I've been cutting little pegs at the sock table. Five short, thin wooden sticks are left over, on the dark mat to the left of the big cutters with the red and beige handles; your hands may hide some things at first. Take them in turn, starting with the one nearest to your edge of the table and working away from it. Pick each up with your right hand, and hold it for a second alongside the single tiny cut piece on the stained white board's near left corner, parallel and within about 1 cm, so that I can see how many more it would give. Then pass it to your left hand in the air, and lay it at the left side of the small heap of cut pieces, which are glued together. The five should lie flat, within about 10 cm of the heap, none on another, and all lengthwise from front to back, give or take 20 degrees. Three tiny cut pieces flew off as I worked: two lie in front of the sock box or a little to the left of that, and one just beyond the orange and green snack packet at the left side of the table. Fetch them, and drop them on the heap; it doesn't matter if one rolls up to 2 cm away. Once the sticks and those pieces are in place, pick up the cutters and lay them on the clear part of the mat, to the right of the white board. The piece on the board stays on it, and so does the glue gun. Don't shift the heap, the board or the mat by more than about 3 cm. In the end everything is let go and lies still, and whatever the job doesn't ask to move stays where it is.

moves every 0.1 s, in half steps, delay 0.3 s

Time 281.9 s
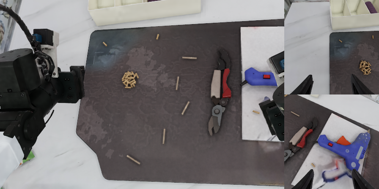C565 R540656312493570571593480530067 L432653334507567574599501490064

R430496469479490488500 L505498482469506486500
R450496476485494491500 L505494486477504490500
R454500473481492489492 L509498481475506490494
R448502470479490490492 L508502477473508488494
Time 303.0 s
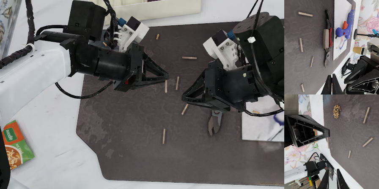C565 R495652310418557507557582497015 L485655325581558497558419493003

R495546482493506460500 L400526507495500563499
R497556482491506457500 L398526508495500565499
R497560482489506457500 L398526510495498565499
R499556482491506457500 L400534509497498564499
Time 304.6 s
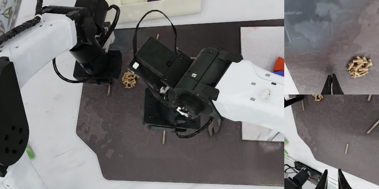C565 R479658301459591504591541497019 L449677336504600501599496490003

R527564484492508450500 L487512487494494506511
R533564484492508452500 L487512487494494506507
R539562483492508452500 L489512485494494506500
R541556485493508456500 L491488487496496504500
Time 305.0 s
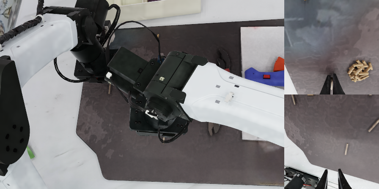C565 R476662300472596504596528496019 L449678337503600503599497490009

R539550487495506460500 L495468490
R541546487495506464500 L498456496
R539542487496506470500 L500446502
R537540489496506472500 L503440508
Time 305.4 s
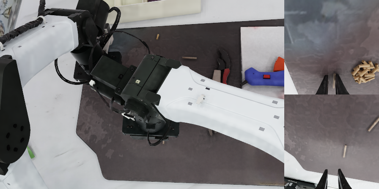C565 R476667299485599503599515494019 L448679335501600500600499492013

R533540489496504476500 L503440508
R531540490496504476500 L502442506506500500500
R531540490496504478500 L503444508506500498500
R531540490496504478500 L503446508506500498500
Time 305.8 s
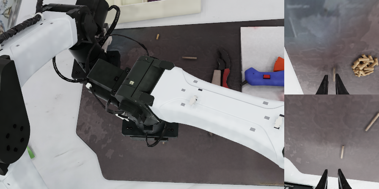C565 R477668299489599503599511493019 L447677334500600498600500493013

R531540490496504478500 L502446506508500497500
R531540490496504478500 L502448506508500497500
R531540490496504478500 L502454506508500497500
R531540490496504478500 L503458508508500497500
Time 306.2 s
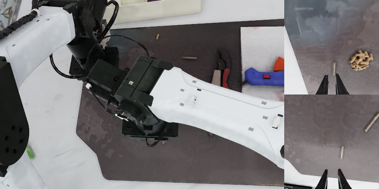C565 R477668299489599503599511493019 L447673334500600497600500493013

R529540490496504478500 L503462508508500497500
R527536490497502480500 L503464510508500497500
R521522490497502486500 L503464510510500497500
R514506495499500492500 L503464512510500497500
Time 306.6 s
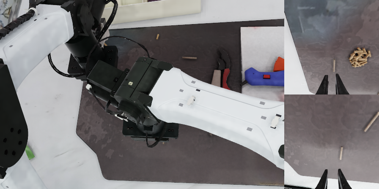C565 R478670299492600502599508493019 L447672334500600497600500493013

R508500497 L503468510508500497500
R504498500 L502480506
L502494500
L500502496
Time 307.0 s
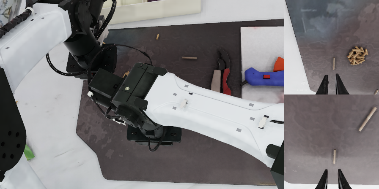C565 R480673298499600501600501492019 L448668335500600500600500493013

L500504498
hold
hold
hold
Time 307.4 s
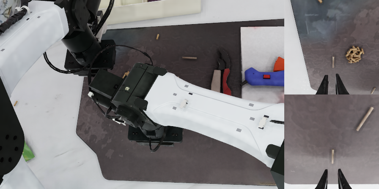C565 R481673298500600501600500492019 L448667335500600501600500493013

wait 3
R498510500
R498520500498502502500
R498522500
R500528498
R500532498
R500530498
R500528498
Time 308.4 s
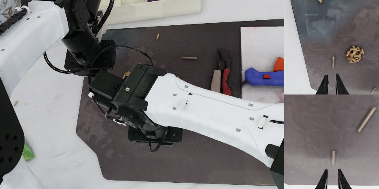C565 R481674298499600502600501492019 L448667335500600501600500493013

R500526498
R502528498
R502528498
R502530498
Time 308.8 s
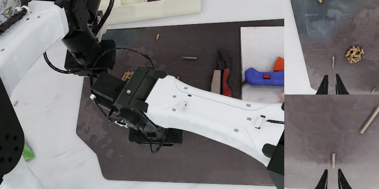C565 R480676298499600502600501492019 L448667335500600501600500493013

R502530498
R502526498
R504522498
R502518498
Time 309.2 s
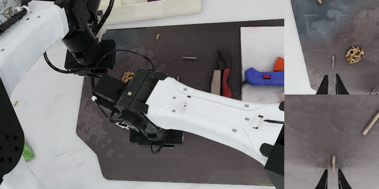C565 R480678298499600502600501492019 L448667335501600501600500493013

R504516496
R504514498
R504516498
R502512498
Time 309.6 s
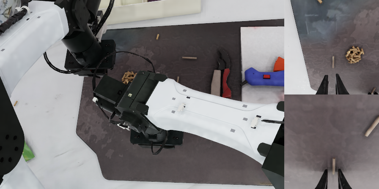C565 R480679298499600502600501492019 L448667335501600501600500493013

R500508498
R500508498
R500504500498500500490
R500500500498500500490
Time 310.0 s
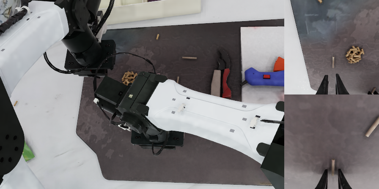C565 R481680298499600501600501492019 L448667335500600501600500493013

R500500500500500500491
hold
hold
hold
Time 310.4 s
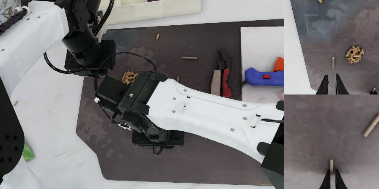C565 R481680298500600501600500491007 L448667335500600501600500493013

hold
hold
R496500500500500500496
hold
hold
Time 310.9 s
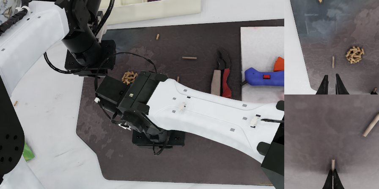C565 R482680298500600501600500491004 L448667335500600501600500493013

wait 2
R498476500500496500499
R498454500500492500499
R510428503500476502499 L512494495499500492500
R528408502502460500499 L525490490499502482500
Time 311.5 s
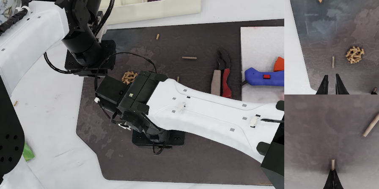C565 R481680298500600501600500491002 L448667335500600501600500493013

R560408504500450496499 L543480485498502470500
R579400508502444500499 L557470480499502460500
R567410511504456504499 L549468486501500466500
R579430512504454502499 L557458484503500460505
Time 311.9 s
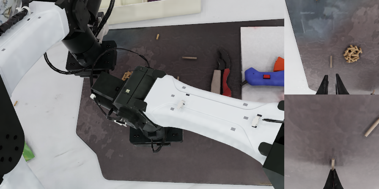C565 R482676298501600499600499505002 L450668334506600498600494493013

R583452510504450500499 L565452485505500454505
R573466507502458500499 L555456488505500462500
R571464513504454504499 L561454487505500458500
R574462521507450508499 L569454487504500452500
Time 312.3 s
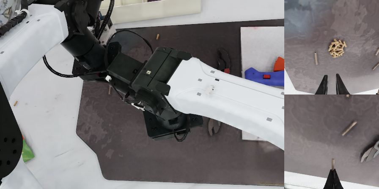C565 R491668300500600500598500522002 L456666331521598495598479493016

R561464515506458506499 L557458488505500460500
R565464517507454508499 L563456487505498456500
R570468519509448507499 L571454489506498449500
R563472509506456506499 L561458489505500458500
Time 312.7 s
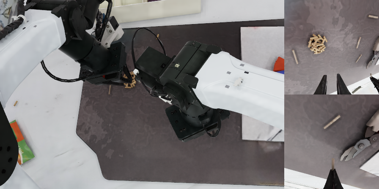C565 R505668301503600498590498543002 L465664327540591493591459494017

R565470515506454506499 L569456489507500453506
R570472519509450507499 L577454488506500447506
R561476511506456506499 L565458489507500455500
R569480513506454506499 L572456491506500451500
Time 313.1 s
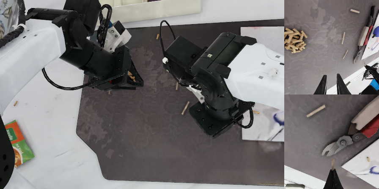C565 R513668303502600498581500559002 L472662325555583492583444496020

R567484515508450505499 L576454494508500447500
R559486508506456504499 L566456495509500453500
R553494510506456504499 L564454497509500453500
R543502513508458503499 L562450501511500455500
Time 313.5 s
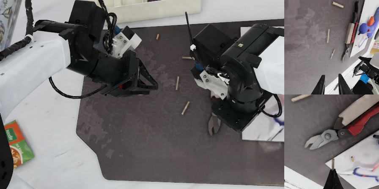C565 R524669305501600499568500574002 L480662321570571491571430499022

R543508509508460503499 L560450500511502455500
R531508508508468503499 L552450500511502459506
R519502509508476505499 L543448507511502465506
R509500507508484505499 L537450507512502471500
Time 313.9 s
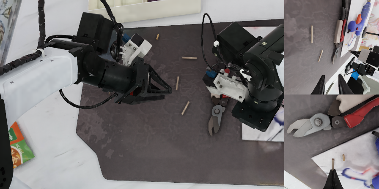C565 R531672306501600498556501583002 L487663318579560491561421501022

R508498505508488503499 L533450506512502473500
R510494503506492502499 L526454502510504477500
R512494503504494502499 L518456503511504481500
R512494503504496502499 L517456507511504485500
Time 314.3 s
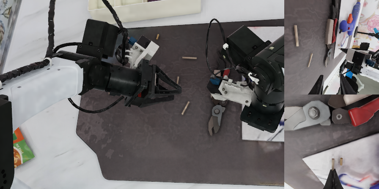C565 R533676307500600499547500588002 L491662318585551492552414502028

R514496503 L514460503511504487500
R514498501 L512460503511504487500
R514498501 L512462501511504487500
R514500499 L510468501509504489500
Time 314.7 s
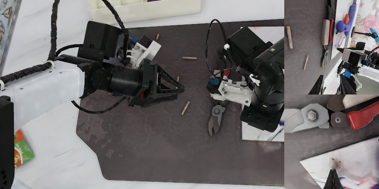C565 R533677308499600501545499589002 L493661318587549493549413502028

R516500497 L506480500506504494500
R516500495 L502492500
R516500495
R516498495
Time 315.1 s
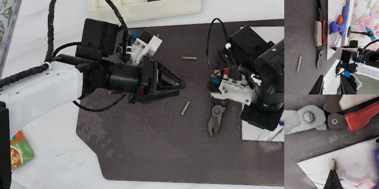C565 R533677309498600502545499589002 L494657318589545494545411498028

R514498495
R514498493
R512498493
R510496495
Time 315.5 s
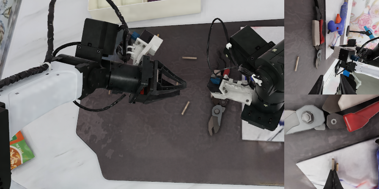C565 R533678309498600503545499589002 L494657318590544493544410498028

R506492498
R502490500 L500498504
R502490500
R500490500
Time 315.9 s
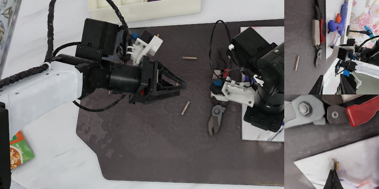C565 R534679308499600501544499590002 L494657318590544493544410497028

R500492500
R500494500
hold
hold
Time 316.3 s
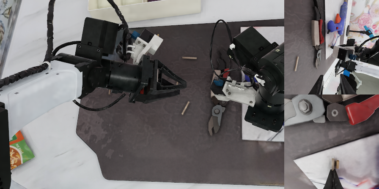C565 R535678308499600502544499590002 L494656318590544493544410497028

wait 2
R498482500498502502499
R498464500498504504499
R492452501493514513499
R482444505490526523499
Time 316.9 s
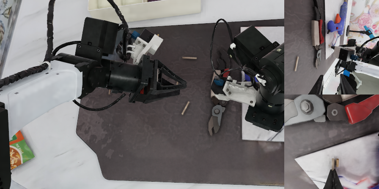C565 R535677308499600501544499590002 L494656318590544493544410497028

R470446500484534531499
R463452493481538536499
R451458488479540538499
R441462488479542540499
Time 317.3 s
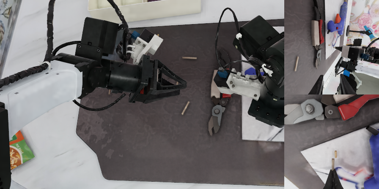C565 R535671308495600499550503587002 L494656318590544493544410497028

R433468491479544542499
R429474493479544542499
R426478498479546544499
R425484496479544544499
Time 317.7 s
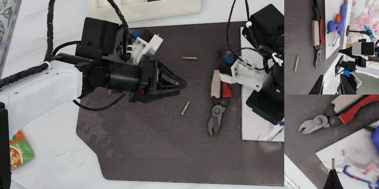C565 R531667306480598492563519575002 L494656318590544493544410497028

R427488493479544544499
R425486496479544546499
R424482500481544546499
R420478504483544547499
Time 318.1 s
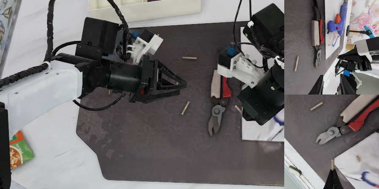C565 R523665304463592489573536558002 L494656318590544493544410497028

R416474508483542547499
R415470512484542549499
R415464520484542549499
R418462524486540549499
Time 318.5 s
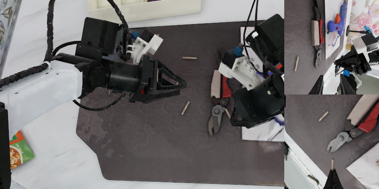C565 R516666302447584491577553536002 L494656318590544493544410497028

R418456530486540549499
R420452536488540549499
R427448540491532545499
R433446541495522536499
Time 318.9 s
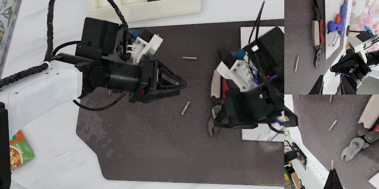C565 R508666302433574497573567514002 L494656318590544493544410497028

R441448539500514530499
R446458532500510524499
R450464530503504520499
R454468531505502518499
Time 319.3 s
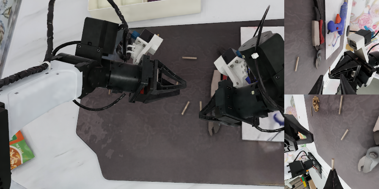C565 R501662307423563506563577496002 L494656318589544493544410497028

R456470531505500516499
R458472529507498514499
R458472527507496512499
R462474523507496512499
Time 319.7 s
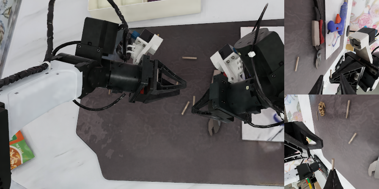C565 R498660309421561508560579492002 L494656318589544493544410497028

R467480516507496510499
R473486512505496510499
R475488510505496508499
R477488512505496508499
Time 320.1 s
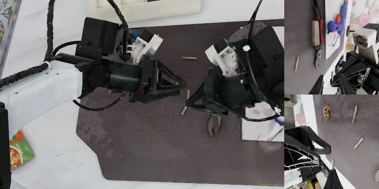C565 R496658311420560509559580493002 L494656318589544493544410497028

R477488512505496508499
R479488510505498508499
R484488507505498508499
R488488505502498506499
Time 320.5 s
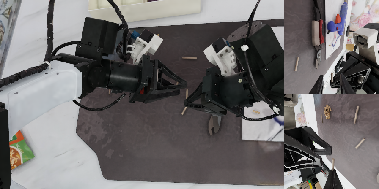C565 R495658311420559508559580494002 L494656318589544493544410497028

R494492504
R498496502
hold
hold
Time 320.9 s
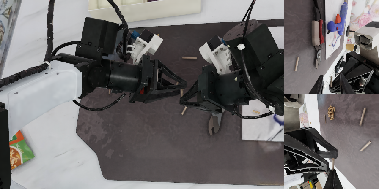C565 R493657312418557508557582495002 L494656318589544493544410497028

hold
L500500500500500500473
L500500500500500500473
L500500500500500500490
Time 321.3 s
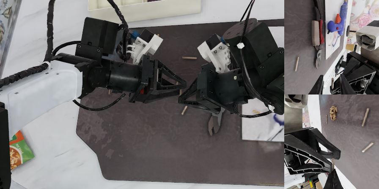C565 R492656312418556508556583496002 L494656318589544493544410497028

hold
hold
hold
R502502500500500500514
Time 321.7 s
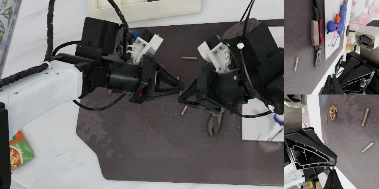C565 R492656312418556508556583496002 L494656318590544493544410497003

R502502500500500500514
R502502500500500500511
hold
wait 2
R512494497
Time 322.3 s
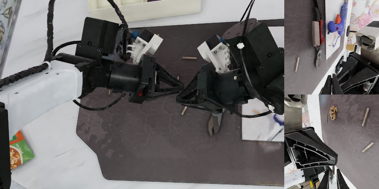C565 R492656312418556508556583496015 L494656319589544493544410497003

R526484496
R532482494 L482502503500500504499
R537480491 L465502511501500508499
R521490490500500496500 L443504518502500524499
R509502489497500490500 L429508519503500536499
R501512492495504482500 L419516514502502548499
R498512498494508476500 L408524505500504556499
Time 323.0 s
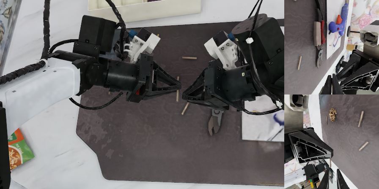C565 R496654313418556509556583495015 L491656321588547495547412497003

R492510503496510472500 L402530501496504560499
R492516507494514470500 L398530500497504562499
R498528506489516467500 L396528500495506565499
R502534504485518465500 L394526502495506565499
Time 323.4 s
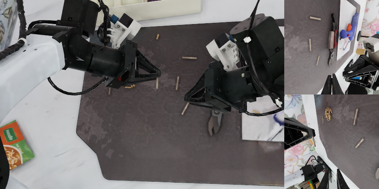C565 R496655312421561509561579492015 L481655327578563499563422494003

R502532504485518463500 L394526502495504565499
R502528504487518465500 L392528502495504565499
R504528502487518463500 L394534502495502565499
R508530501487518463500 L394540506495502565499
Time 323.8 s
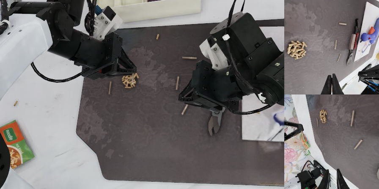C565 R493657313431572510571569486015 L465657332554584501584446493003

R510532499487520463500 L402554503497502564499
R512532499487520463500 L410566505497502564499
R514532497487520463505 L428576501498502556499
R512530497487518463505 L446588498500502548499
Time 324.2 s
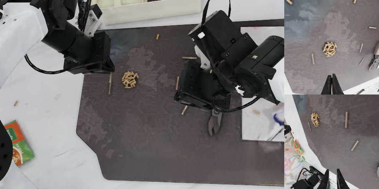C565 R491659314441580511578560480015 L454661335531595501595469493003

R516530497487518461500 L465584491498502532499
R518530495487518461500 L477572492498500522499
R519530493487518461500 L482548497499498514499
R523532490487518459500 L486530497501498510499
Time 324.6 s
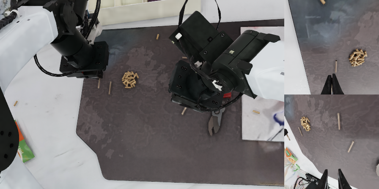C565 R490662315454588510584546471019 L445673336506600501599494492003

R523530490487518459500 L489520491499498508499
R525530490487518459500 L489516485496498506499
R529530488487518459500 L491514483494498506514
R531530488487518459500 L491512481492498507511
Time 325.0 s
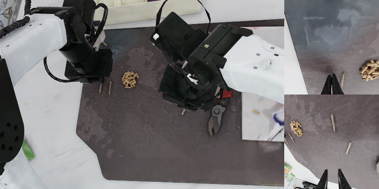C565 R489665316467594508587533464019 L444678337504600503600497492003

R533528486487518459500 L490512479492500507507
R533526486489516459500 L491512481492500507500
R535524483489514463500 L493488484494500504500
R537520483491512465500 L497468490
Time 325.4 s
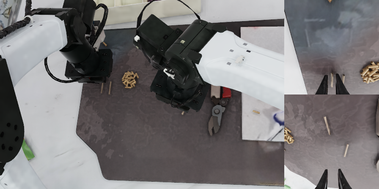C565 R488668316479598506588522458019 L443678337503600503600497492013

R537516483492510469500 L500456494
R535514485494508474500 L500446504
R531512486494506478500 L503442510
R529512486495504480500 L503442508506500500500
